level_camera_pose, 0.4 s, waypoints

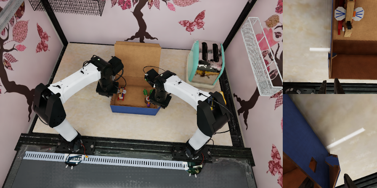R 108 819 400, 1 100 0, 89 -1 -46, 42. L -152 771 432, 0 100 0, 100 0 -9, 12. Camera 915, 2 87 50, 100 -2 0
R527705350501600500589499454042 L462693358500600500600500491012

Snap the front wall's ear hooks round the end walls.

R527705350500600500590500456030 L462693358500600500600500491011
